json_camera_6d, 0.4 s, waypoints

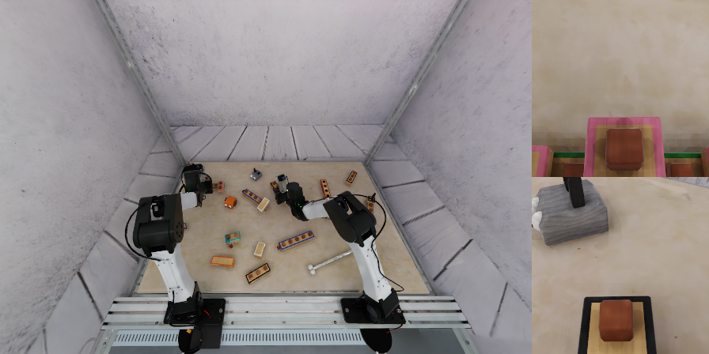R 59 63 934, -46 -34 82, 87 -37 33, 31. L -314 32 911, -7 -23 97, 100 -7 5, 31. Camera 784, 0 -65 -76
{"right": {"position": [0.059, 0.063, 0.934], "rotation": [-0.193, -0.863, -0.467, 0.869, -0.371, 0.326], "gripper": 0.031}, "left": {"position": [-0.314, 0.032, 0.911], "rotation": [-0.061, -0.970, -0.235, 0.996, -0.075, 0.049], "gripper": 0.031}}

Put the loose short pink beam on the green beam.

{"right": {"position": [0.058, 0.069, 0.940], "rotation": [-0.195, -0.858, -0.474, 0.866, -0.378, 0.328], "gripper": 0.000}, "left": {"position": [-0.314, 0.032, 0.911], "rotation": [-0.060, -0.970, -0.236, 0.996, -0.073, 0.049], "gripper": 0.000}}
